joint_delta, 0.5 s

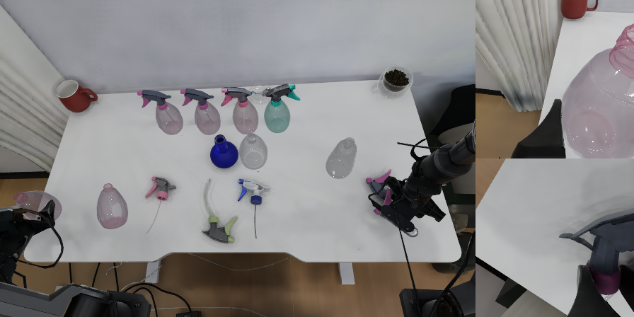R joints -4 124 -39 -62 12 -74, 260 -365 56, 3 -21 -98, 74 66 -11, 29. L joints 77 143 -56 70 -62 -8, 274 629 101, 89 12 -45, 14 -99 0, 75. Camera 2 -1 850, 47 9 -88, 0 -100 -10

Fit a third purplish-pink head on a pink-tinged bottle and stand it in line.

R513379401798681337471 L455337624601496423460
